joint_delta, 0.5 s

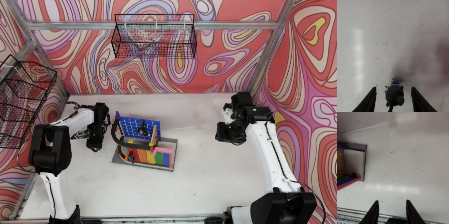R joints 1 79 81 -76 -9 4, 281 -277 220, 29 18 -94, -2 -98 -19, 35. L joints -8 117 85 -65 -13 -102, 354 291 43, -9 23 -97, 99 7 -7, 48. Camera -120 -59 872, 64 -1 -77, -1 -100 0

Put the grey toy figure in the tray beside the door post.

R500500500500500500501 L603471463539716623501
